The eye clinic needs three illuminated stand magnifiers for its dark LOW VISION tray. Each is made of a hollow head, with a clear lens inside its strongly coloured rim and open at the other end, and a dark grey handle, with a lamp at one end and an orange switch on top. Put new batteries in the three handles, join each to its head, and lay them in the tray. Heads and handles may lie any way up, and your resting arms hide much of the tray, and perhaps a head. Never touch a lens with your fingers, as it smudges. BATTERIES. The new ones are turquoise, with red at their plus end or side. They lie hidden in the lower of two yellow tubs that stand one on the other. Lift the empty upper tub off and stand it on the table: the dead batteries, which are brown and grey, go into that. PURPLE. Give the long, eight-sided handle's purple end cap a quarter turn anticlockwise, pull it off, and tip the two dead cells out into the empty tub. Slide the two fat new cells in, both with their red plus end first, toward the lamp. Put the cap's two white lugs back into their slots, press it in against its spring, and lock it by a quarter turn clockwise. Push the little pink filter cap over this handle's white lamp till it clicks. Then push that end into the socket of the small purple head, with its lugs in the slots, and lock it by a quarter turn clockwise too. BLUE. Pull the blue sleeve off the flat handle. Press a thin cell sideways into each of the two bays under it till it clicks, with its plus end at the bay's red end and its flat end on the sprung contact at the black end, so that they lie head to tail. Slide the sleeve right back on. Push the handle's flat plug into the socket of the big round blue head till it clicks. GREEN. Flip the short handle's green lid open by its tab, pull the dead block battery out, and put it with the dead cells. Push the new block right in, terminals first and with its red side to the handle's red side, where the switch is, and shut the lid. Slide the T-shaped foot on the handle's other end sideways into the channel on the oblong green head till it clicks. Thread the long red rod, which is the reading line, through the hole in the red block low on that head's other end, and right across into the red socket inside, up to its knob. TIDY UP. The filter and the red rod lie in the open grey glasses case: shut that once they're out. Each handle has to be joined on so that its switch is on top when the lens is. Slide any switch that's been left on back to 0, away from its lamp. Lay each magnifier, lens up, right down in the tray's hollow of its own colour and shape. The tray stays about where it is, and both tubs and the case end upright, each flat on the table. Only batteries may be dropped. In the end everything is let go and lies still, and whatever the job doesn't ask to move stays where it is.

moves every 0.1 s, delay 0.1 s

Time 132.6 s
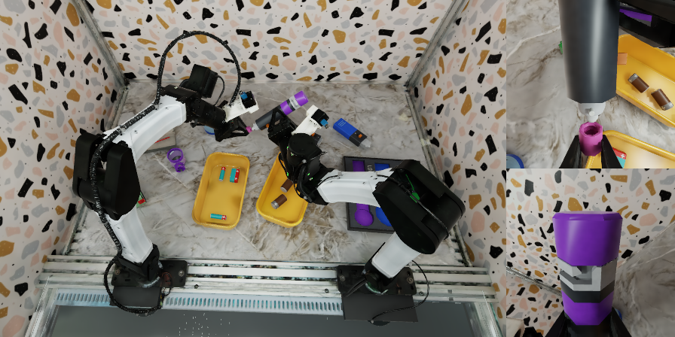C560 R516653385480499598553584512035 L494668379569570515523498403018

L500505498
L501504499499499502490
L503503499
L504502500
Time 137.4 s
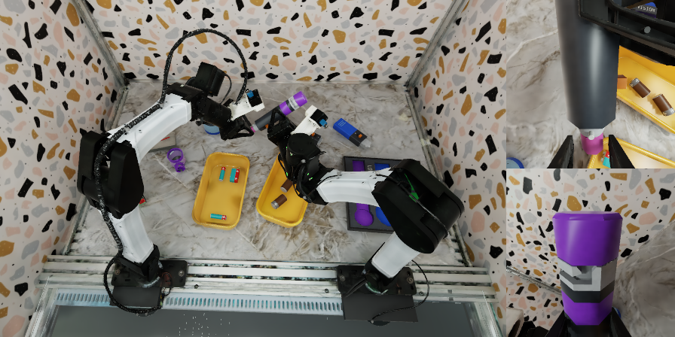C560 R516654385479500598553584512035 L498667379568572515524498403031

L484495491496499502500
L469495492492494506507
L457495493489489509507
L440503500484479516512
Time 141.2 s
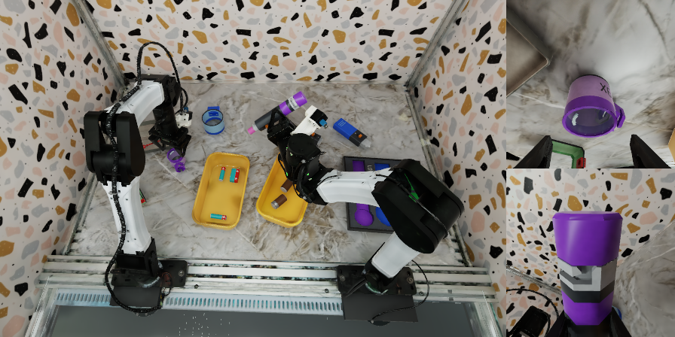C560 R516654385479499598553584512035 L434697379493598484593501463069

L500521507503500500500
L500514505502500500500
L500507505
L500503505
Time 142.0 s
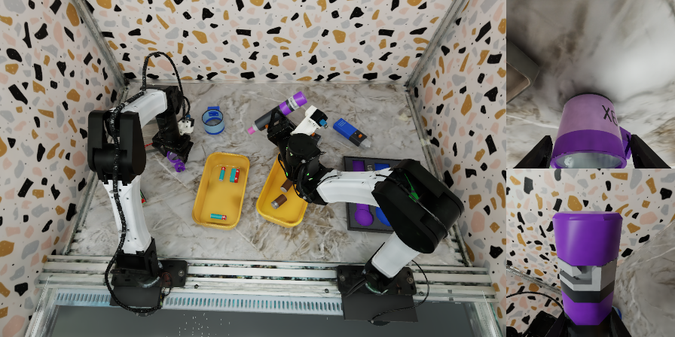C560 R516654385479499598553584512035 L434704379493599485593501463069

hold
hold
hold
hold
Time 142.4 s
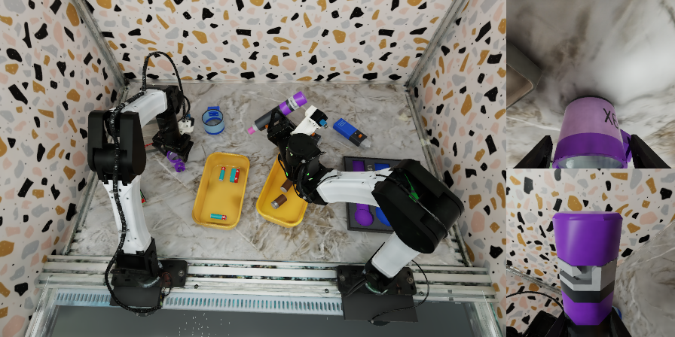C560 R516654385479499598553584512035 L434704380493599486593501463069

R511501495498506504490 L499500500500500500468
R522503491497512507490 L499499500500500500468
R530502483496515510490 L500499499500500500483
R535497479496517512490 L500499499499500500487
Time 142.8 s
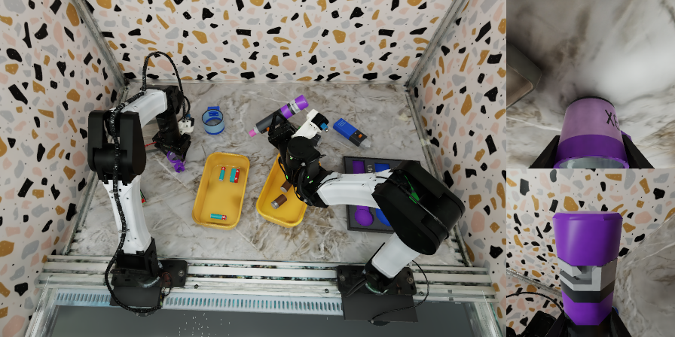C560 R518656383483501598552585508035 L434704380493599485593501463052

R527494483498512510490 L500496496498499500487
R517495489498508507490 L501493493497498499487
R508501496498504503490 L510482488494492497490
R504505499497502500490 L518470485492486495490
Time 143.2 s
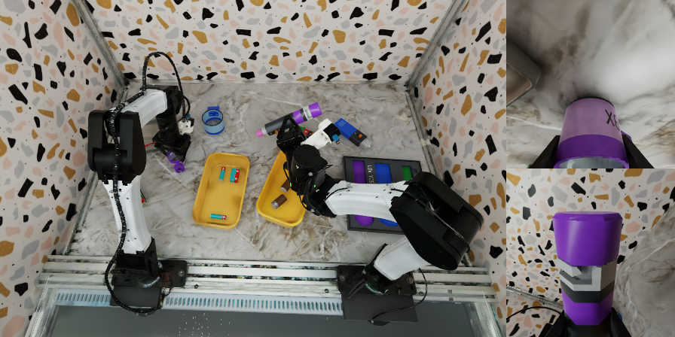C560 R524653377492499600544590504035 L434704379493598484593501464052

R503506499497502499490 L536457487491473491490
R503505499498502499490 L551449487489463488490
R503504499 L565447488488456484490
R503504500 L574449488486453482490
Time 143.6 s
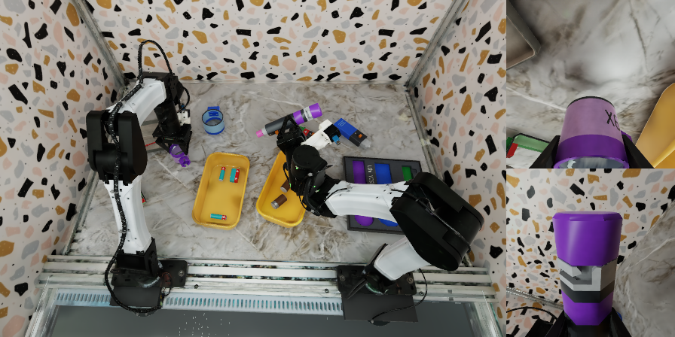C560 R524653377493500600544590504035 L441692379504598480599494489052

R503504500 L576455491486451480490
R502503500 L575459496487451479490
R501502500 L574465498488451479490
L574466500489452478490
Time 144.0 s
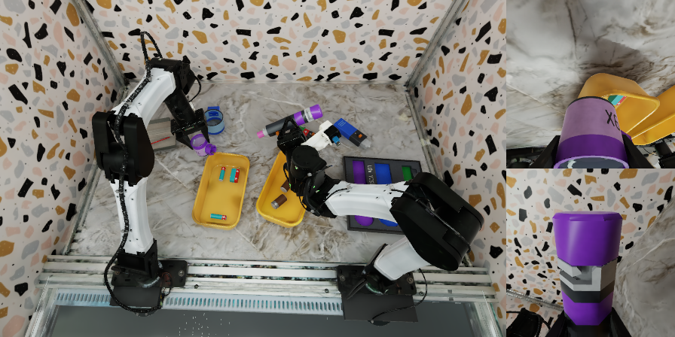C560 R524654377494501600544590502035 L460682378528594478592481534052

L571465498492456480490
L567462495494460481490
L557461495497472485490
L548463495500482488490
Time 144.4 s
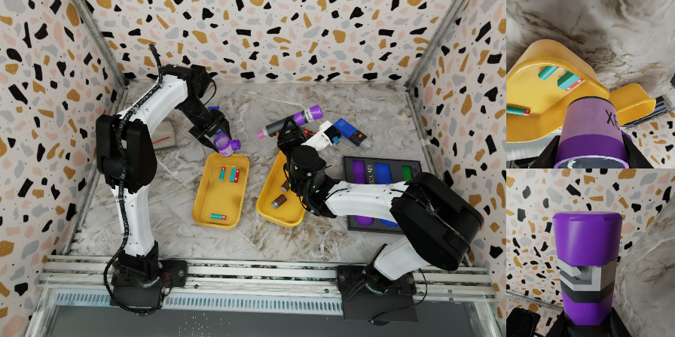C560 R525654377494501600544590501035 L478679375546587483568478570052

L535469497502492490490
L525474496502498492490
L516476496503500493490
L512477497504501494490
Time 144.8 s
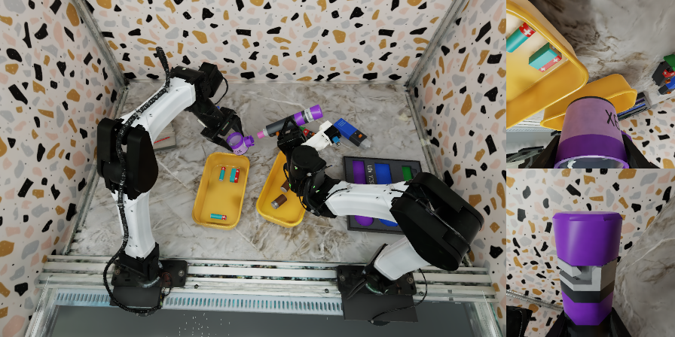C560 R525654377494501600544590501035 L486676374550585487559477577052

L511477498504501494490
L511477498504502494490
L511477498504502494490
L511477498505502494490
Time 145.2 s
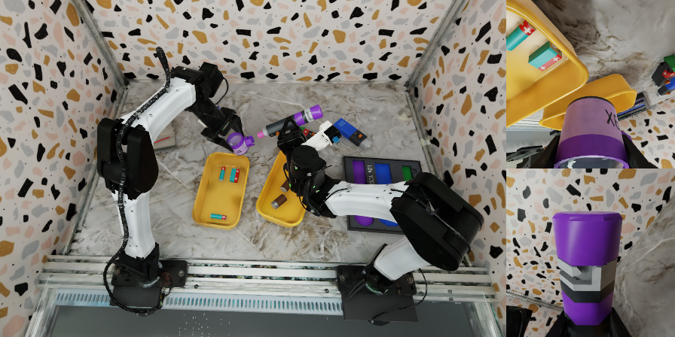C560 R525654377494501600544590501035 L487675374550585487559477578052

L510480497504502494490
L506484497503501496490
L503489499502500497490
L501496501
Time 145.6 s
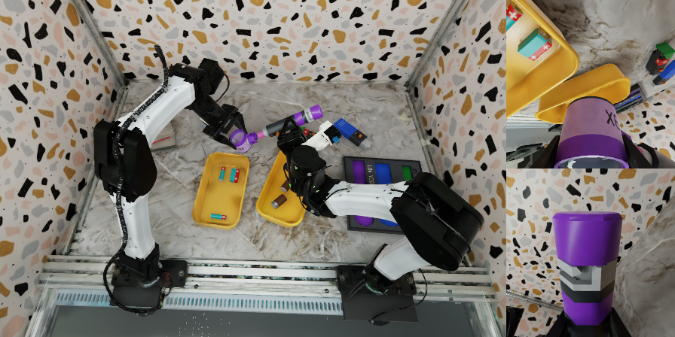C560 R525654377494501600544590501035 L489670374554583489559472576052

hold
hold
L499502500
L499502500
L499502500
L499502500
hold
L499502500
L499502500
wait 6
L498502501
L496502502
L499502501500499500490
L504502500500498500490
L506502500
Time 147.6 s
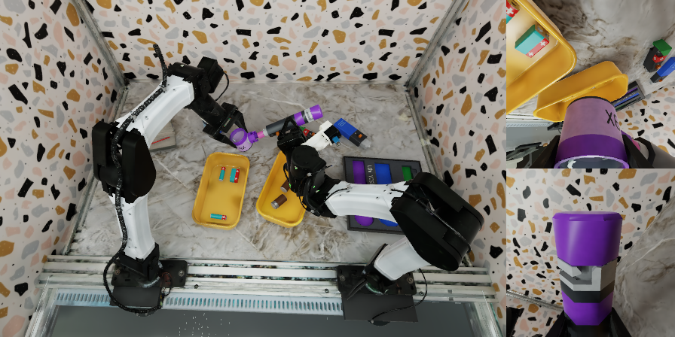C560 R525654377494501600544590501035 L489670373555583489558472576052

L507501501500497499490
L506500501
L505500499
L504499498
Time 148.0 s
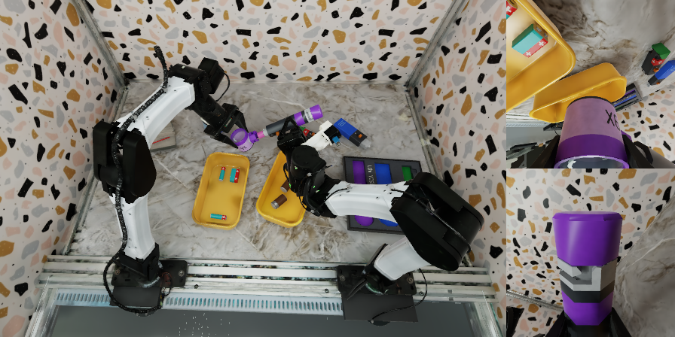C560 R525654377494501600544590501035 L490670374555583490556472578052

L503498498501501500490
L504496498
L505495499
L506494499
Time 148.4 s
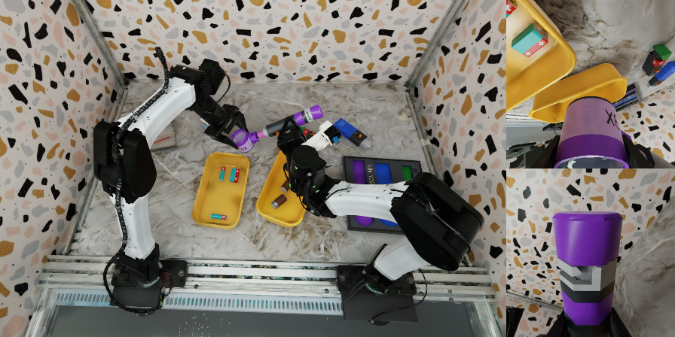C560 R525654377494501600544590502035 L490671374555583489556473579052

L506494500
L504494502
L503494502
L502495502
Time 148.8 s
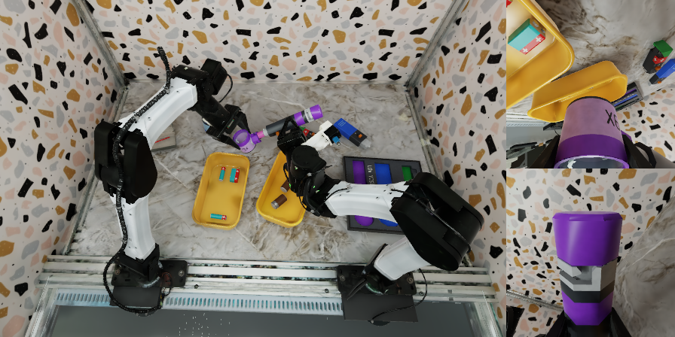C560 R525654377494501600544590502035 L492670373555583489556472578052

L502496502
L502496502
L502497502
hold
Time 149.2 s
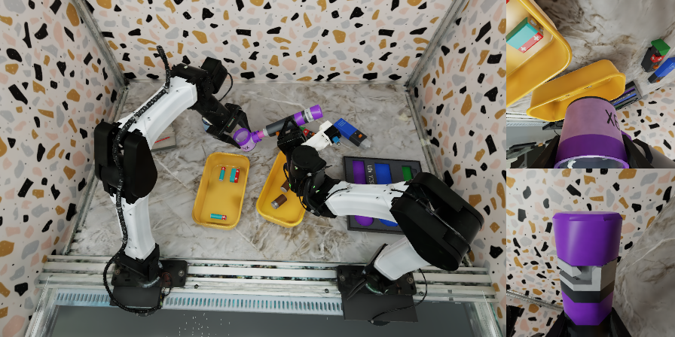C560 R525654377494501600544590502035 L492669373556582490556472578052

hold
L499502500
L499502500
L499502500
L499502500
L500502500
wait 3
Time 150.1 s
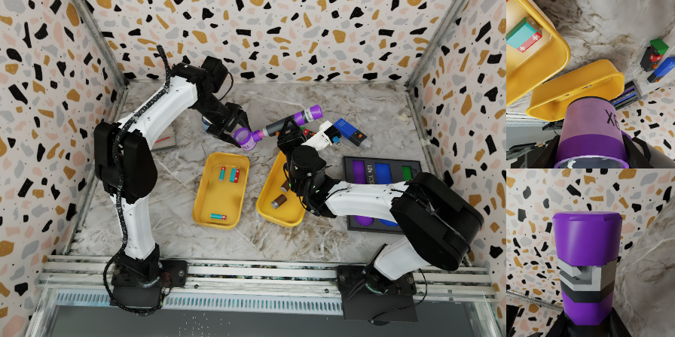C560 R525654377494501600544590502035 L492669373555583490556472578052

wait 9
L501501500
L503500500
L504499501
L505498501
L506496502
R499501500499499500490 L508495503
L510493503
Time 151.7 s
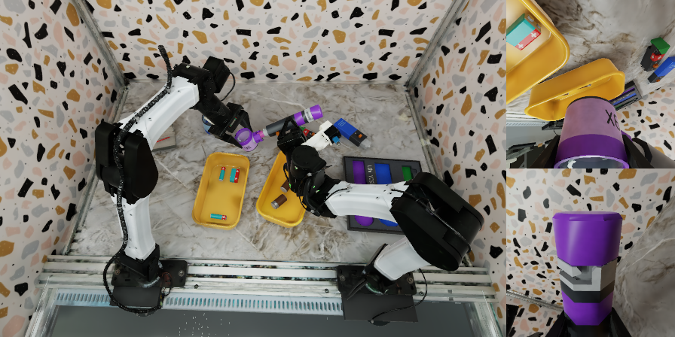C560 R525654377494501600544590502035 L493669373555583490556472578052

L508494503
R499502500 L507494502500499499490
R498503500499499499490 L507495502
R497504499499498499490 L509494502500500498490
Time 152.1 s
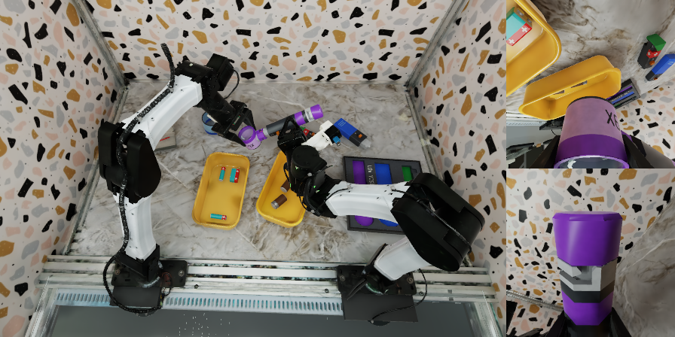C560 R525654377494501600544590502035 L496667374555583491556471578052

R497504499 L509494503
R495505499498497498490 L511492503501502496490
R493506499498496498490 L511492502501502496490
R492507498498496498490 L512491502501502495490
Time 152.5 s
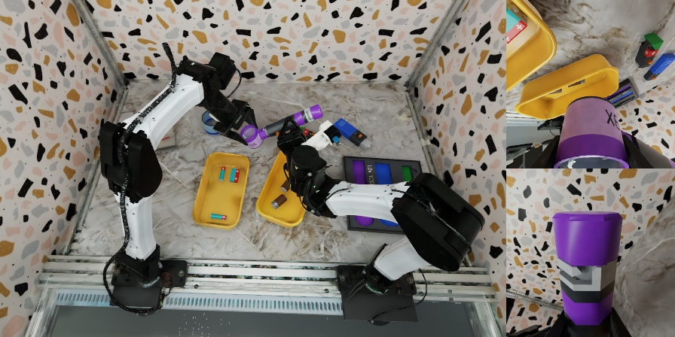C560 R524654377493501600545589502035 L497667374556583491556471578052

R492508498498496498490 L512490503502502494490
R491508498498495498490 L513489504502502493490
R489510497497494497490 L515487504503502492490
R487511496497493497490 L518485505503503491490
R485513496496492496490 L520483505504503490490
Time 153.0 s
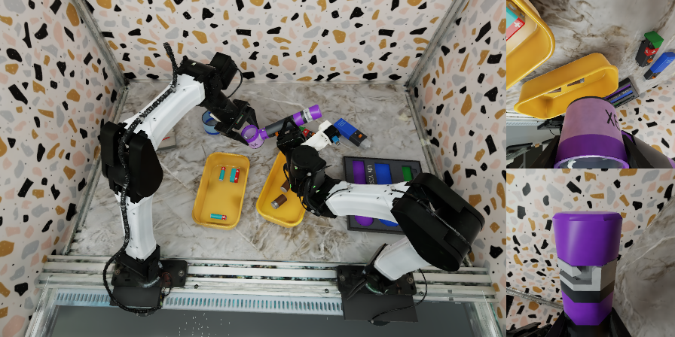C560 R524654377493502600545589502035 L498666374556583491556471578052

R483514495496491496490 L522481506505504489490
R481516495496490495490 L524479506506504488490
R479517494495489495490 L526477506506505487490
R500500500500500500490 L500500500500500500490
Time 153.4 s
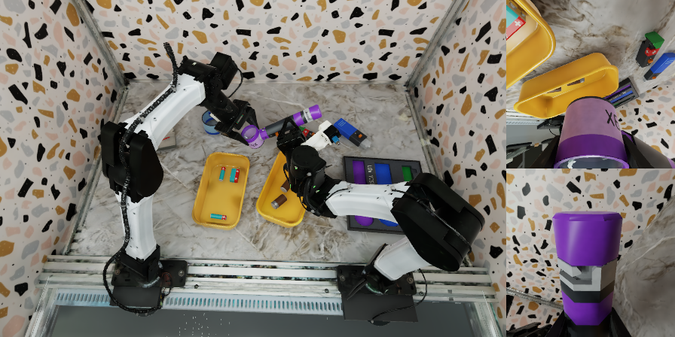C560 R524655377493502600545589502035 L498666374556583491556472578052

hold
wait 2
R495503499499498499490 L507493515513494498490
R492506498498496498490 L512486530525488496490
R490505497499495499490 L511476532539480496490
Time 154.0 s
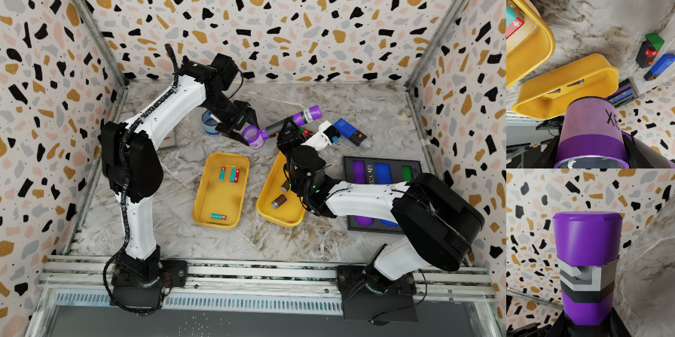C560 R524656377493503600547588500035 L498668374555583493554471579052

R488502497500494501490 L510463536550474496490
R488499497501494502490 L507457534555471497490
R489499497501494502490 L504454532555469497490
R489501497500494501490 L503454529555469497490
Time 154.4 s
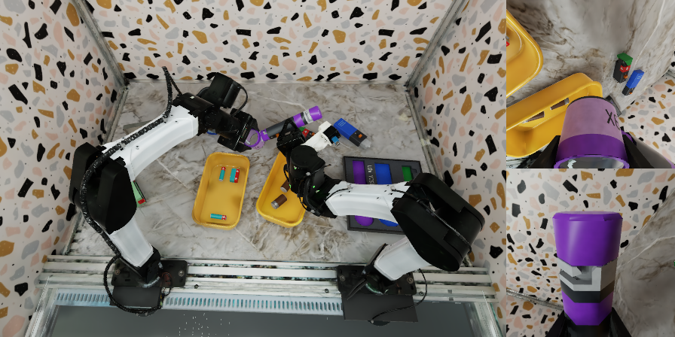C560 R524656377494504600547588500035 L498668373551581531542446573052

R489503497499494499490 L502453525556469497490
R489504497499494499490 L500451521556469496490
R489504497499494499490 L499449516556470495490
R489504497499494498490 L499450512554471495490
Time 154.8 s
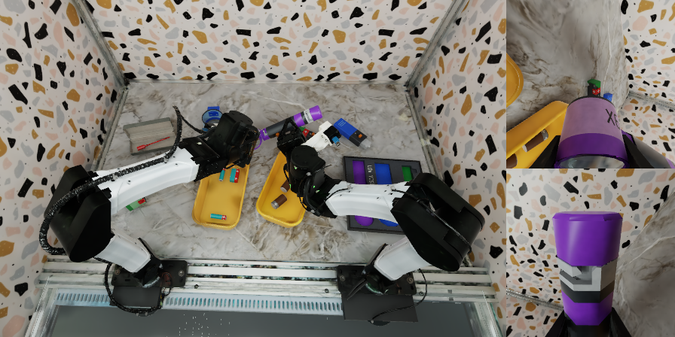C560 R524655377494503600546589500035 L498668372535560572531420552052

R490504497499495499490 L498450507553472494490
R492504498499496499490 L500456505548476495490
R494504498499497498490 L502463502543479496490
R496503499500498499490 L503471501535484498490
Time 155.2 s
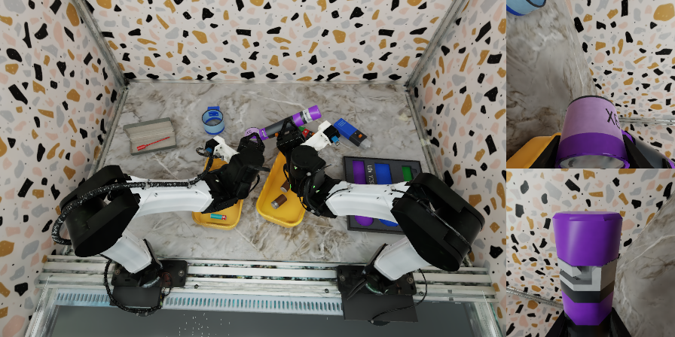C560 R524655377492503600545589501035 L498668371515527595527406522052

R499502500500499499490 L503479501528488500490
R500501500 L503487501519493502490
R500500501500500500490 L503495502511497504490
R501499501500501501490 L502499502502500505490
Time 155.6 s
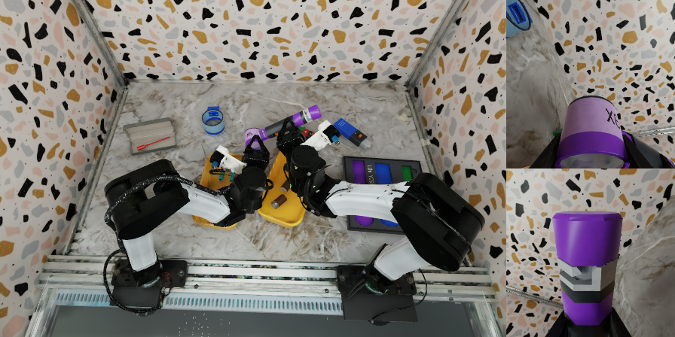C560 R524655377492502600546589502035 L498668371503505600526404504052

R503500501 L502505502496503506490
R504500501 L501500502495504505490
R505499502500503502490 L500494502495504504490
R505498502501503502490 L501494502496504504490
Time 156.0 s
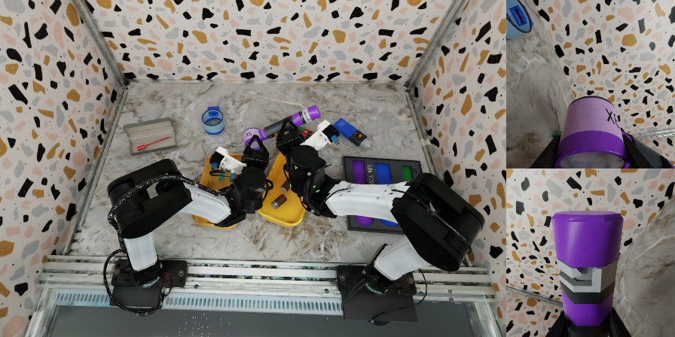C560 R523655377491503600546589502035 L498668371502506600526404505052

R506498502501503502490 L503495502498504504490
R507498502501504501490 L504496503499504503490
R507499502501504501490 L505496503499504503490
R507499502501504501490 L505496503499504503490
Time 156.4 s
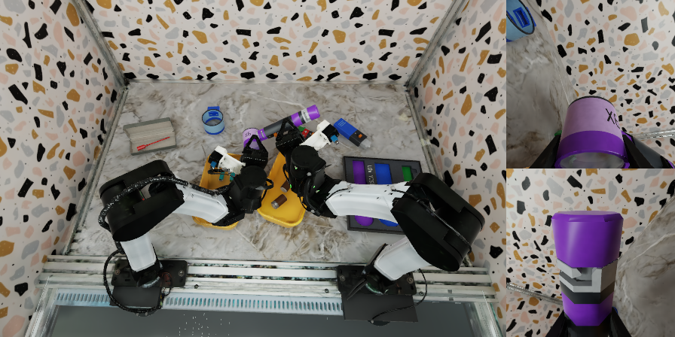C560 R523655377490503599546589502035 L497668371502508600527404507052

R507498502501504501490 L505496503499504503490
R507499502500504501490 L505496503500504503490
R506499502500503501490 L504497502500503503490
R505500502 L504497502500502503490
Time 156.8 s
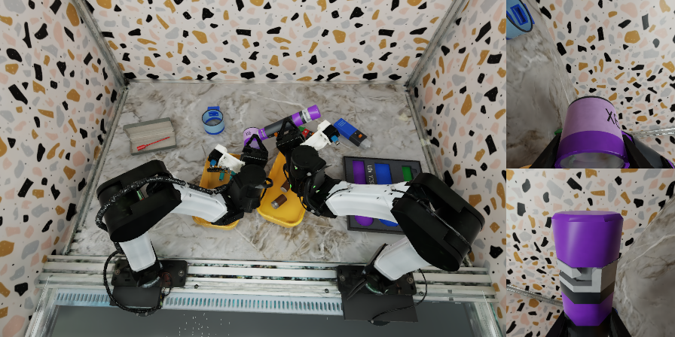C560 R523655377491502600545589502035 L498667371504509600527404507052

R503499501 L503498501
R503500501 L502498500
hold
hold
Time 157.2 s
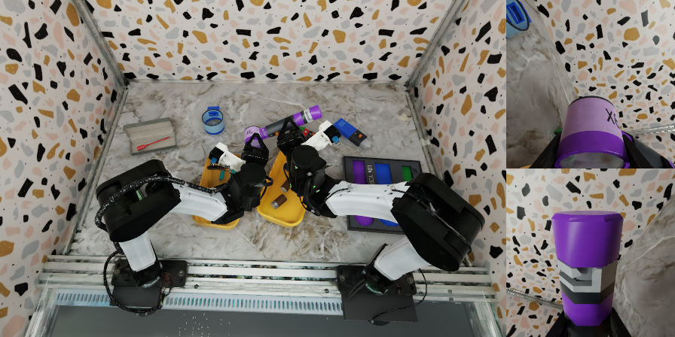C560 R524655377493502600544590501035 L498667372505509599529404507052

hold
hold
hold
L499501500500499500515
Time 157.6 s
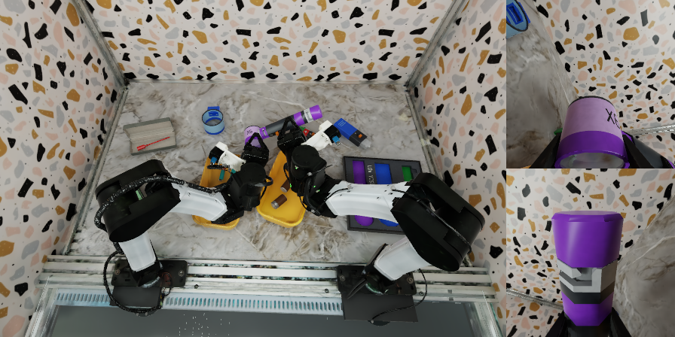C560 R524654377493502600544590502035 L498667372505509599529405507052

L499501500500499500515
L498500499500498499512
R503500501 L496497498502497495500
R503499501 L495496492502496494500
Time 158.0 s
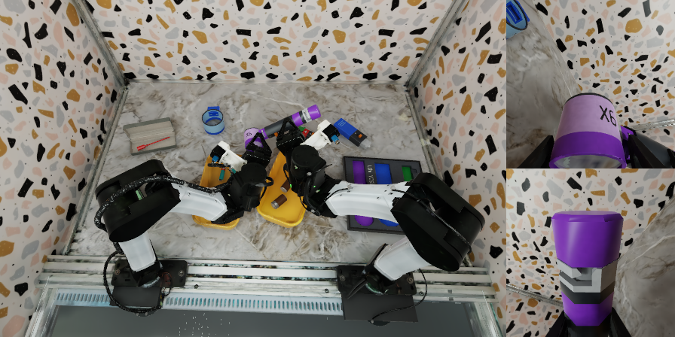C560 R523655377491502600546589502035 L499668372508511599535407507065

R504498501 L493496486502495494500
R503502500499502501490 L492495474502495494500
R501504500498501500490 L489494466501494494500
R503514498493498494490 L489494468501495493500
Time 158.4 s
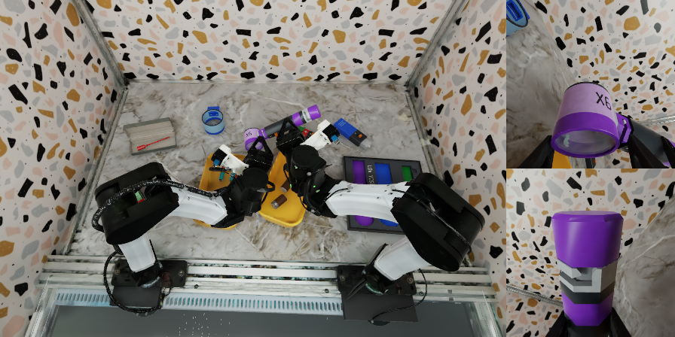C560 R523655377491503600546589502035 L500668367509510599536407506065

R505523496487495490490 L489495475501495493500
R516530488478490483490 L489500486501495494500
R529534481470487478490 L489503493500495495500
R541531475465485476490 L490502496500495495500
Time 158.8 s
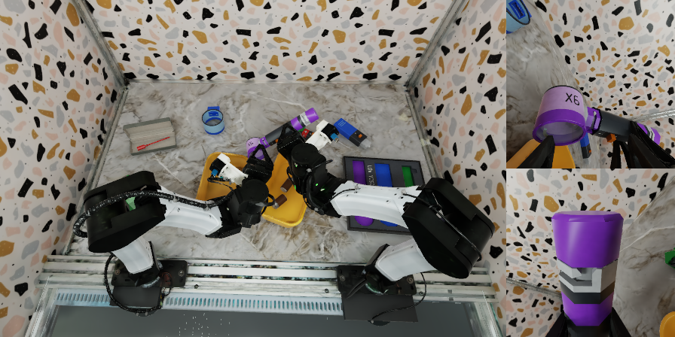C560 R525660375485517597555583494035 L501665360510509599534406505065

R545531471462483474490 L490502497500495495500
R541526470462480473490 L489501498501495495500
R541518471463480474490 L489500498501495495500
R542515471465480475490 L490500498501496495500
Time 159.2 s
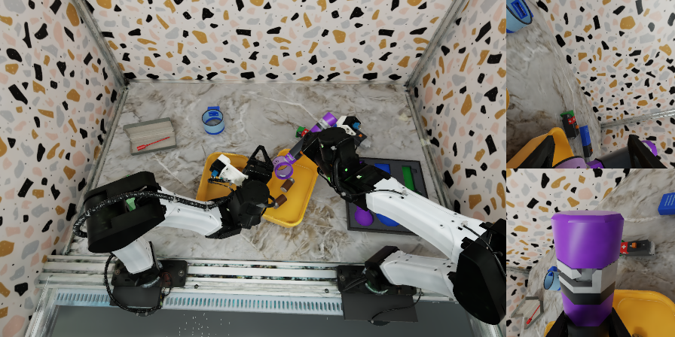C560 R540664369481550584572566477035 L500666359509510599534406506065

R543514471466480475490 L491499499501496495500
R546523472466479474490 L495497499501497495500
R548532474465479472490 L497497500501499496500
R551545475463479470490
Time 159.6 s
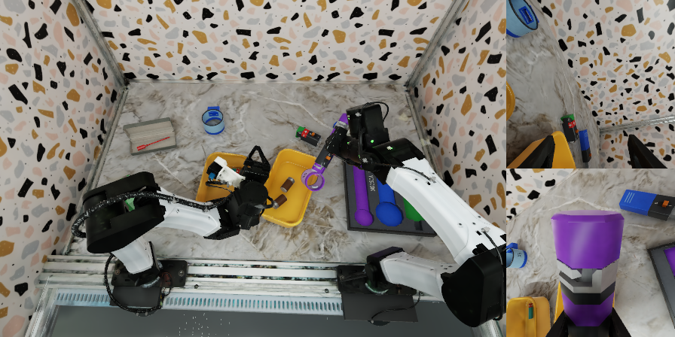C560 R555665365484576564587541472035 L498666359506509599531405507065

R553551473461479469490
R554551475461480470490
R556549477462482471490
R550547481467485475490
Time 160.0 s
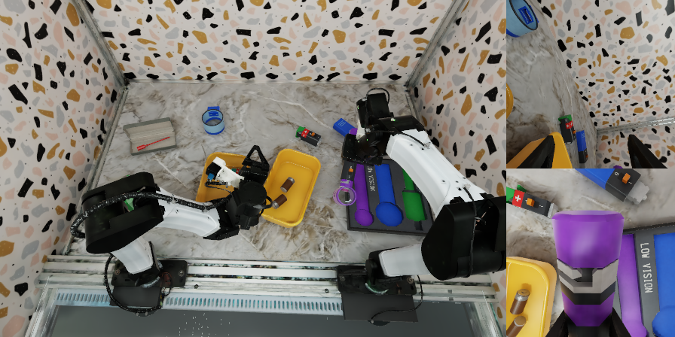C560 R570680362499595532597508479035 L498666359506509599529404507065

R544545484471489478490
R530539484479493485490
R519534486484496490490
R513524484488498494490
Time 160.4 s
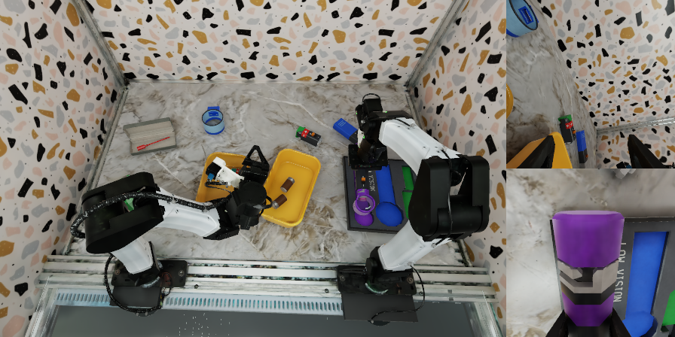C560 R580693361512599512599489488035 L498666359506509599529404507065

R511521478488500495490
R511517474487500495490
R510514474487501495490
R510511476487501495490
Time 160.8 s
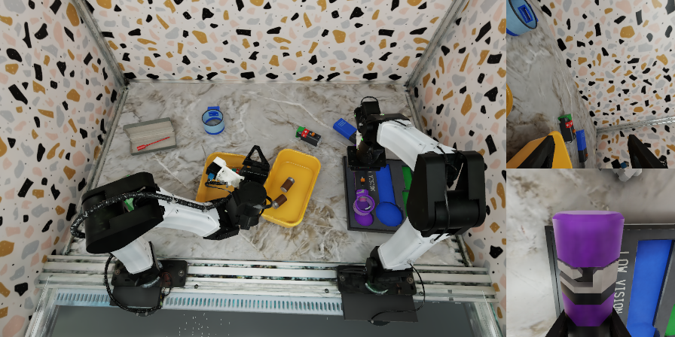C560 R581697362513598512599488490035 L498666359507509599529404506065

R510511476487501495490
R510511475487501495490
R510510475487501495490
R509509477488501496490
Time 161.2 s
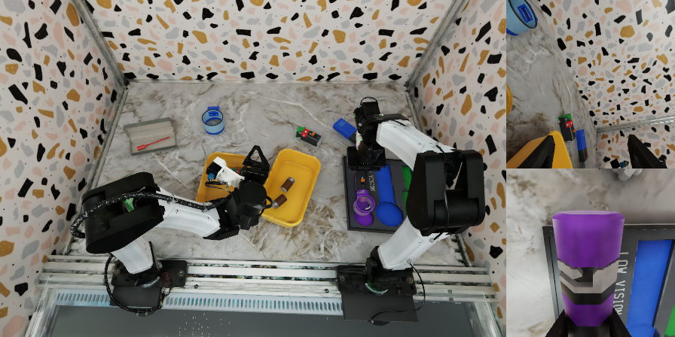C560 R581698362514598511599487490035 L498666359507509599529405506065

R507506479490500497490
R504503483492500498490
R502501488495500499490
R500500493497500500490
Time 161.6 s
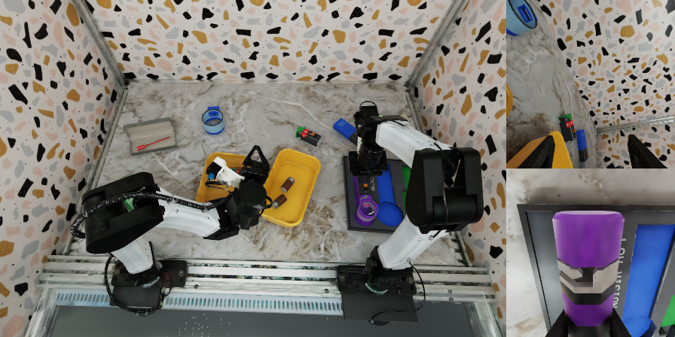C560 R583699358517599503598484490035 L498666359507509599529405506065

R500500497
hold
hold
hold
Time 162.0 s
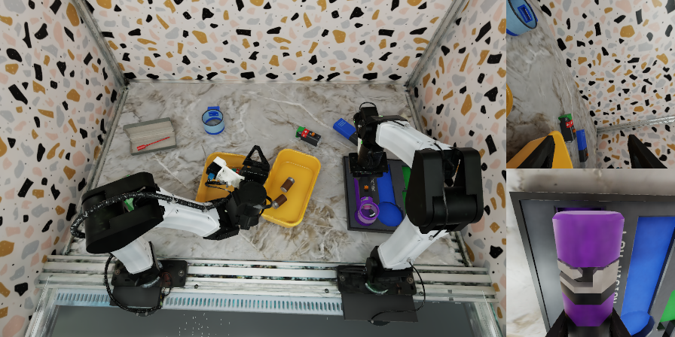C560 R583699356517599501598483490035 L498666359507509599529405506065

hold
R499501501
R499501501
R499503502
R499505502
R499508502
R498509503
R495508503501499502490
R492507504501499503490
